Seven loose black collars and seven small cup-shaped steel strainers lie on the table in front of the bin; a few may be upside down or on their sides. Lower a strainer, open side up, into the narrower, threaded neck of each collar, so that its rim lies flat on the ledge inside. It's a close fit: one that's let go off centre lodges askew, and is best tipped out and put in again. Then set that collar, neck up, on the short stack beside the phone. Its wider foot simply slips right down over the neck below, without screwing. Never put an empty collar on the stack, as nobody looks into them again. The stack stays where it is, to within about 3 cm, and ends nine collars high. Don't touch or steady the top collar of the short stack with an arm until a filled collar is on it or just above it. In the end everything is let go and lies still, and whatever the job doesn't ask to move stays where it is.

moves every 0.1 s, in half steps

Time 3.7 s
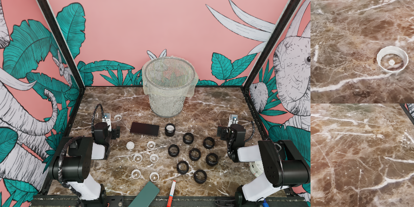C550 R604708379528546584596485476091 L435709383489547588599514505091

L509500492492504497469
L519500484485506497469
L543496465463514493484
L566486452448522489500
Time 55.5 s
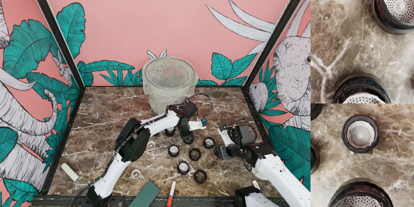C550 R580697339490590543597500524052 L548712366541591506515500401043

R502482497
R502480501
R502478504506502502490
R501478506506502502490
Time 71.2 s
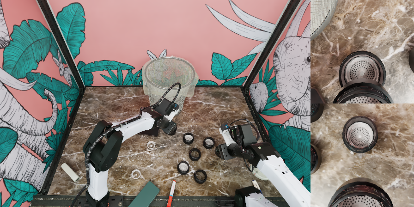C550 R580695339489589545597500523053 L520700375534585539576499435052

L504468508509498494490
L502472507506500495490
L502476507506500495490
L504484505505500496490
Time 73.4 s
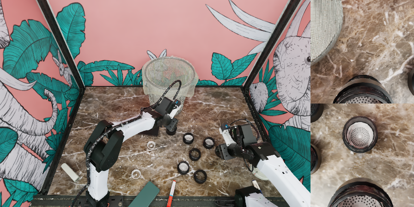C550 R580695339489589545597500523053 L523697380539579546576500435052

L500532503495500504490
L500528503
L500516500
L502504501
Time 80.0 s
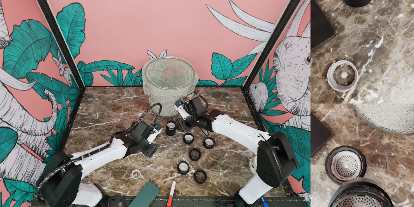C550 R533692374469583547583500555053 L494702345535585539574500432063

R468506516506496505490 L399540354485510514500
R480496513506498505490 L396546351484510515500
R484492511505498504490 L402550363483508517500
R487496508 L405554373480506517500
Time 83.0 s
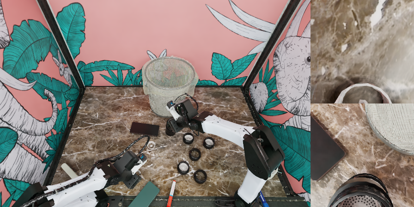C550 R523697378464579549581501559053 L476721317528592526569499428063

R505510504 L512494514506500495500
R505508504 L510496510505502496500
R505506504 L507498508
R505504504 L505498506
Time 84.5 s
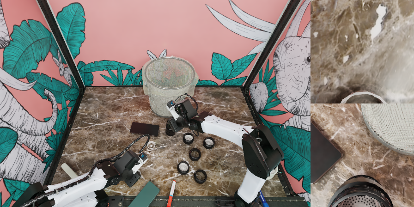C550 R523698379465579550582500557053 L477721319531591529569499428043

R502504497
hold
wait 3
R498500503 L498488499
R496500509503498502490 L498474499
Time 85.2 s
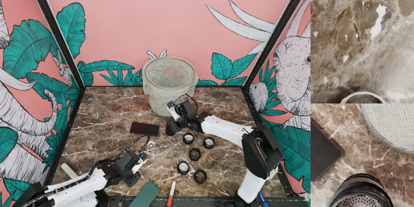C550 R523698379465579550582500557053 L477721318530591528569499428043

R494502511 L500448500
R494506511 L503422502
R496512509500500500490 L506422505
R497514508 L498442499
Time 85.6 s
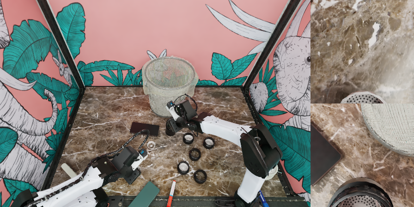C550 R523700380465579550582500557053 L478711320532590530569499428043

R498514506 L493472492496500505490
R498510506500498500490 L493486492
R499508504500498500490 L498486499
R500508503 L502484504
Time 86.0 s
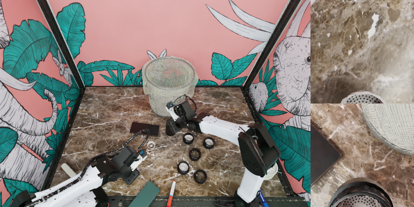C550 R523701380465580550582500557053 L476711318529592527569500428043

R500506503 L505482506
R500504503 L507482508
R500504503 L507484508
R500504503 L503492502
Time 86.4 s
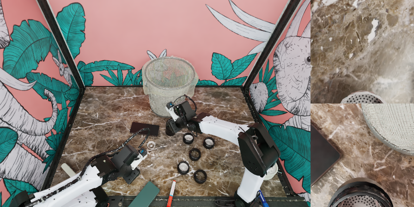C550 R523701380465579550582500557053 L477709319530591528569500428043

R500504503
R499504502
R500504500
R500504500
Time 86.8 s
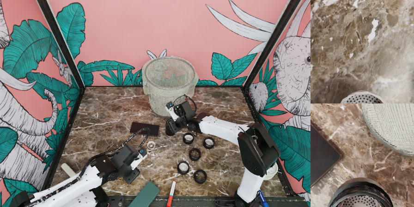C550 R522701380465579550582500557053 L477709319530591529569500428043

R500504500
R501504498
R501504498
R501504498
R501504498
R501504498497500498517
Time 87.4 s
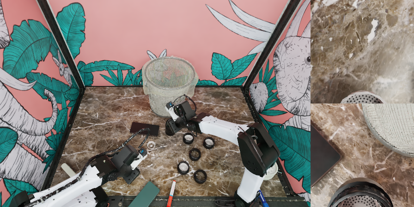C550 R522701380465579550582500557053 L477709319530591529569500427043

R501504498497500498517
R501504498498500499515
R501494498
R500486500
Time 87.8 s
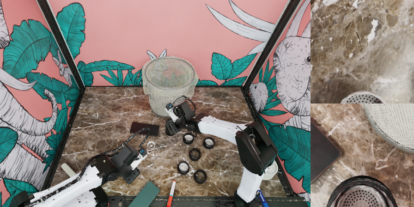C550 R522704380466580548582500557068 L477709319530591529569500428043

R502486501
R502468497
R506454492
R520434483498486496500
R531416478496472495500
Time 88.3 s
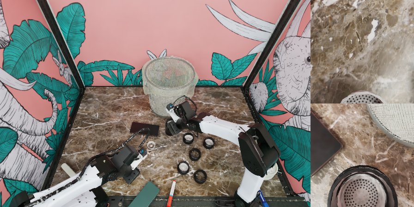C550 R524701378466582545580500560068 L477709319530591529569500428043

R549432474490446487463
R561462465484424478463
R566504452478408469481
R564534440476398462500
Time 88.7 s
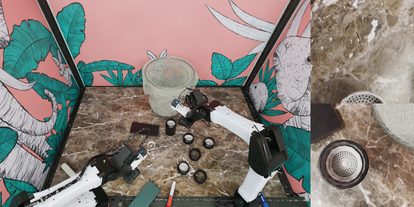C550 R535693377463588531558496581032 L477709319530591529569500428043

R564558433476392458500
R568568431476390455500
R566562434481396459500
R562550444487404463500
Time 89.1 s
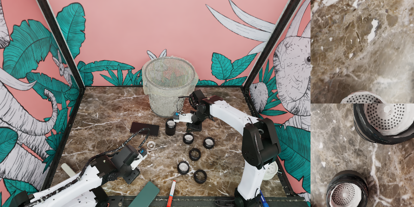C550 R544702370474596507512496599032 L477709319530591529569500428043

R545546456491430471500
R530546470493454480500
R521540475492474487500
R517534477490486490500
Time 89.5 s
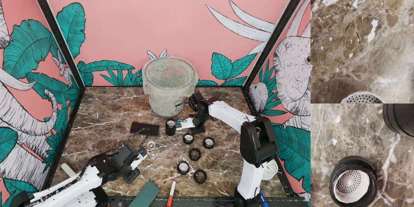C550 R547706368480598503489495599032 L477709319530591529569500428043

R513526480490492493500
R510520483490496493500
R510520483490498493500
R511520481490498493500
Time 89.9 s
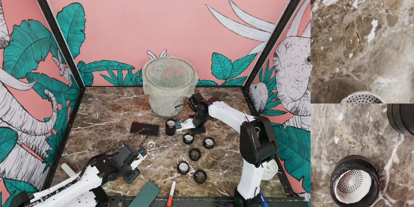C550 R548707368481598502486495599032 L477709319530591529569500428043

R510518483490500493500
R509512484494500495500
R506506489
R503502492
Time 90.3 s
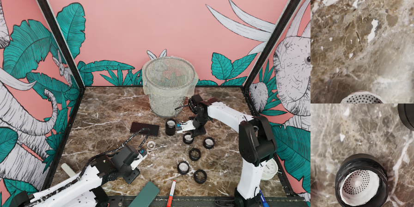C550 R549709366483599499485498599032 L477709319530591529569500428043

hold
hold
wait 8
R496506502 L514498501500506500490
R493516502 L530498500500512500490
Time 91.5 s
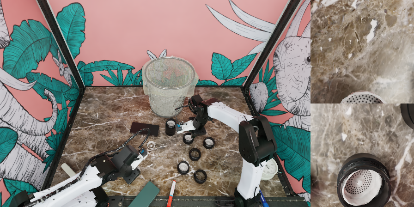C550 R549709366483599498485499599032 L478708318531591528568500427043

R490526503 L573494499500528500490
R489532504 L606490501501540498490
R490528507 L638486502502552497490
R490522507 L653482501502558494490
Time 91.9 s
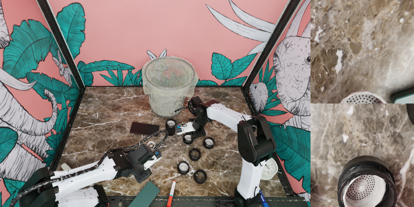C550 R549712366483599498486499599032 L493708318532592520552501414043

R491514506 L663478498503562492490
R492510504 L664480497503566492490
R493512502 L660484492502568494490
R494514501 L654488487501570496490
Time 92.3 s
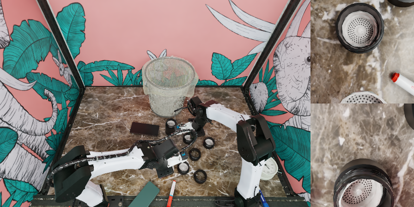C550 R548713366483599499486499599032 L520704319540591511523501403043

R496516499 L651488484500572497490
R497512500 L646490481497572500490
R496512502 L624500477495566504490
R496514502 L600510472495560506490
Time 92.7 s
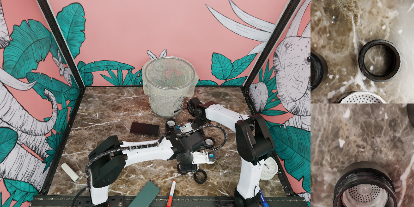C550 R548714366483599498486499599032 L545701321545589501495504400043

R496516502 L554528470493544510490
R496520502 L523540469493530510490
R495522504 L496538475490518510490
R493524502 L491528478491512508490
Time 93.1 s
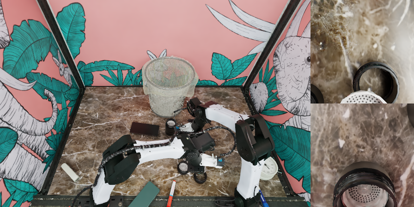C550 R548714366483599498486499599032 L553704319543590494479504402043

R493522502 L492520484492508507490
R493522502 L493516485494508505490
R496522502 L493516485492506504490
R493522502 L493516485492506504490
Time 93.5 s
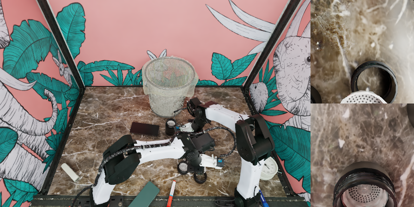C550 R548714366483599498486499599032 L553704318542590493478503403043

R493522502 L495514486494506505490
R494522501 L494512491495504504490
R496516502500498500495 L496506495
R498508503500498500495
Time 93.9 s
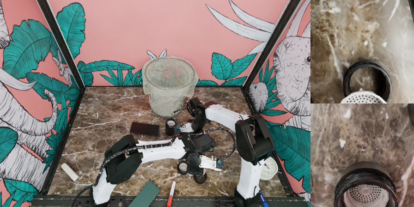C550 R548714366484599498486500599029 L552706317540591490476500403043

R498500503
R498494506
R502482507
R504468508
R508448509502508507500
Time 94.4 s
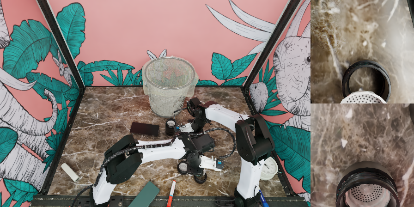C550 R548714365484599498486500599027 L553706316540591489475499403043

R513428510500518513500
R515438503503540527540
R513444502505558541540
R507462498508562546525
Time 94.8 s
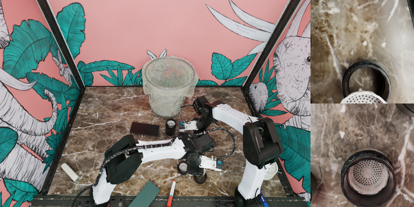C550 R552710364475597500505501600067 L553706316540591489475499403043

R496478502510560544505
R480488517512542534500
R471492529513528527500
R475484534515516521500
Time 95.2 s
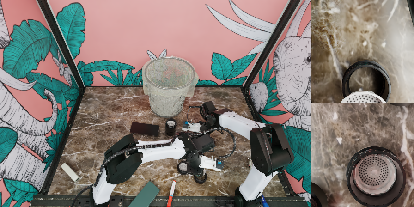C550 R552712362465593507526502597071 L553706316540591489475499403043

R481480526513508517500
R487478520509504512500
R488476516508502509500
R489478514508502509500
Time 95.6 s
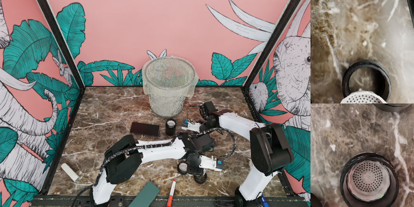C550 R551712364463592510528501596071 L553706316540591489475499403043

R492478514508502509500
R493478512507500508500
R494482508505500506500
R496486505
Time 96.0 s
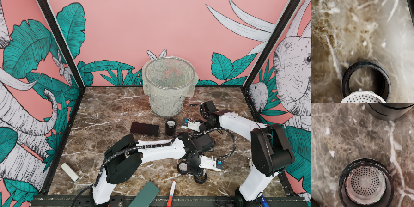C550 R550711364461591511528500596071 L553706316540591489475499403043

R499490504
R502494504
R502498504
hold
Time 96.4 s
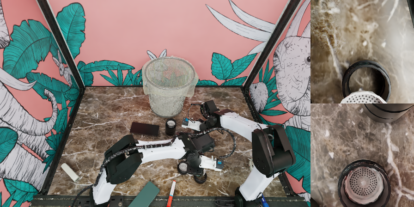C550 R550709365460591512529500596071 L553706316540591489475499403043

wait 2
R495506506 L505508496
R490514510 L509516494
R486522512 L514526491
R484532511 L517538487
R484542508 L516544489
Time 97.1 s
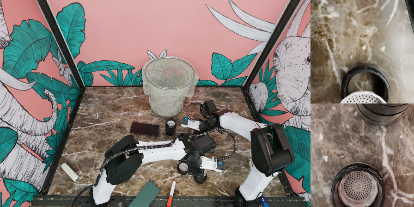C550 R549710367459590514530498596071 L554707316542590489475500403043

R481546506 L513548492
R482546501 L510540497
R484546498 L508528499
R489540494 L507522498
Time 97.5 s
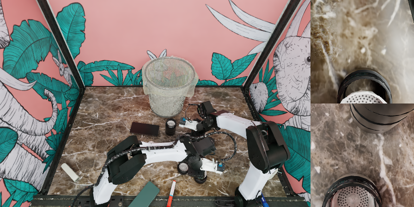C550 R547713369458589515529498596071 L555709315542590489475500403043

R494534491496498495500 L505522496
R498532486494498495500 L504522498
R501532486494498495500 L502522497
R502532484492498494500 L502520497
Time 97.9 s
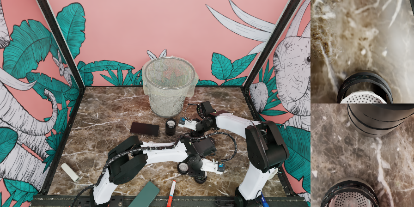C550 R546714369458589516529497596071 L555711315541591490475500403043

R502532484492498494500 L500514497
R502528484494500495460 L500506500
R503518490496500495460
R502506497500500497460
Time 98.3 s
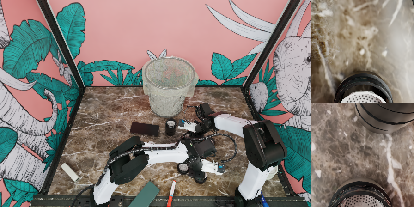C550 R546717368458590513529499596052 L555712315540591490475500403043

R504506498500500497460
R504506498500500497460
R504506498
R502506497
R502506497
R504506498
R504506498
R504506498
R504504498
R502504497
R502506497
R502506497
R502504497
R502506497
R502504497
R502490497 L500500500500500500514
R504476495 L500498500500500500514
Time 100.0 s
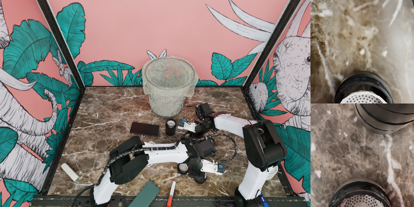C550 R546717368459590513529499596052 L555712315540591490475500403049

R502432497498504499490 L500500500500500500513
R500388497498506499490
R477346511504534508490 L496480502
R453316527513558520490 L492462501
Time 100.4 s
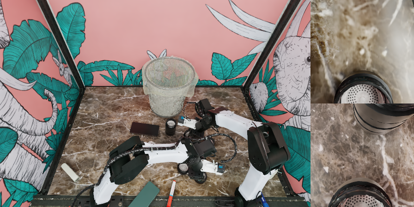C550 R546710367462592513532500595052 L555712315540591490475500403055

R439322529515580526490 L486450499500472500516
R437340535515592531490 L482440497500446497516
R439396539513590530490 L481442496501422496508
R441438546515584526490 L482450491500412493500
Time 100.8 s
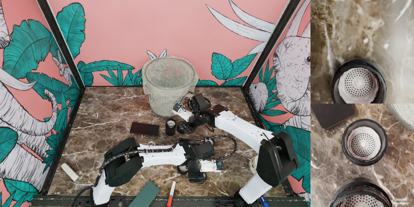C550 R534691369465587534567498575052 L552709313538592498498499400070

R451462546516560522490 L497476500502428491500
R461476546516540519490 L506498512503446492500
R480480540513524517490 L507498518503466492500
R488476533510516513490 L507494515503480492500
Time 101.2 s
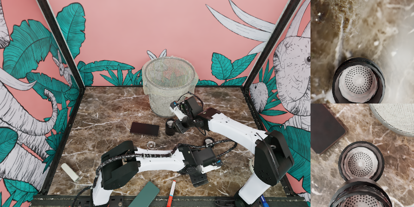C550 R529692372469585543579499561052 L552708313539592508522499403070

R491468526510508513490 L505494506504490495500
R488464523512504511490 L502494504502494497500
R487464520510502510490 L500494503
R489466519510502510490 L502494501
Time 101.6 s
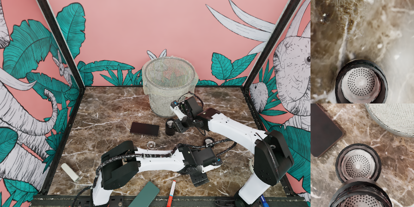C550 R529691373469584544581499559052 L552708314540591509525499403070

R490468517510502510490 L502496501
R491470516508502509490 L500496500
R493472512507500508490 L501494498
R496476509504500505490 L501494498
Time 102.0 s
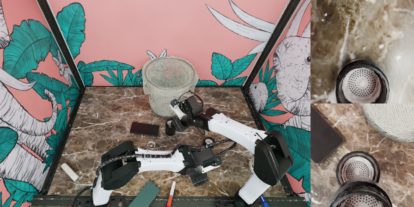C550 R528690374467582546581499558052 L552709314540591510526499403070

R496480505 L501492498
R497486500 L500492500
R500494497 L500492500
R501496496 L500494500
R502496497 L500494500
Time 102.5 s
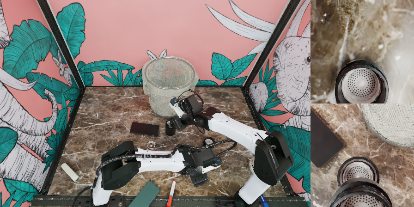C550 R527688375466581548581500558052 L552709314540591510526499403070

R502496497 L500494500
R502498497 L500494500
L500496500
R503502500
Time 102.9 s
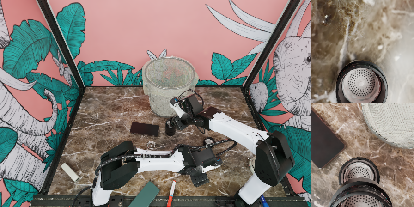C550 R527687375465581548581500559052 L552708314540591510526499403070

R501504498
R503502500
hold
R496506505502500501490 L503508502
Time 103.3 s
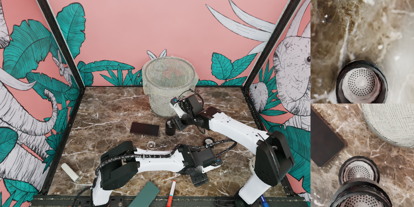C550 R527687375466581547581500559052 L552708314540591510526499403070

R490510513 L508516503
R484514518506500502490 L510524503
R478518523508500503490 L514534505
R474524528506500505490 L514544505
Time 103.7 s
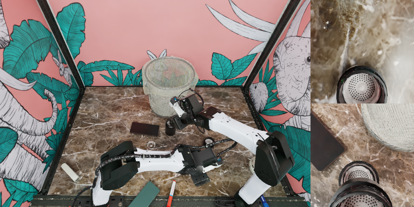C550 R527686376465580549581500559052 L554707314542590511526499403070

R474534528 L514556505
R479540522 L511560506500500507500
R483536517 L511558506498500506500
R488530513501500498490 L506546505
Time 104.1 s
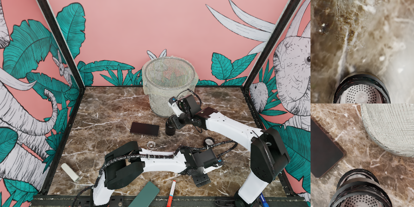C550 R525689378464579550581500558052 L556712315542590511526499403070

R490532510500500497490 L505538504
R491532508 L500534503
R492530507 L499534502500500507500
R492526507 L499534502500500507500
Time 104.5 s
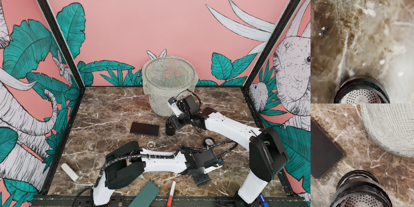C550 R524690379464579550581500558052 L556712315543590511526499403070

R491524506 L497536500500500507500
R492524507 L497530500498500506460
R492524507 L499516502499500504460
R494522505 L500504503500500500460
